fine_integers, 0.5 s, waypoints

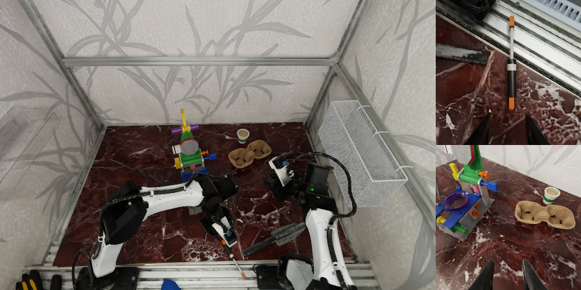R 283 -257 202, 66 55 -50, 64 -77 0, 33. L 131 -89 61, -40 -29 -87, -53 85 -3, 38. Camera -121 -72 892, 63 0 -78, -1 -100 0
28265,-25735,20193,-23132,-8431,-13357,3318,13087,-8946,6108,7206,-25406,2391,3847

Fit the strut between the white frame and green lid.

28329,-25791,20128,-23160,-8374,-13385,3350,12028,-9235,4308,7305,-25347,1859,3894
